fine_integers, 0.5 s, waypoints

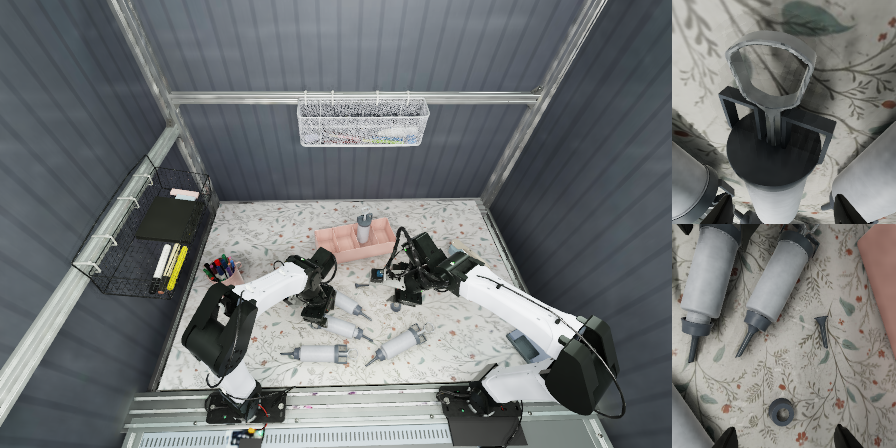R 252 -86 160, 23 45 -86, 97 -11 21, 56. L 221 95 61, -11 -29 -95, 94 -33 -1, 57. Camera -127 74 900, 64 -1 -77, -2 -100 0
25153,-8617,15979,-20911,-19775,-7367,5649,22145,9465,6132,23992,17015,-3860,5655

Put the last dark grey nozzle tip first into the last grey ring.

24482,-9530,14233,-20287,-21408,-5288,5560,23772,9199,9284,26360,12959,-2904,5762
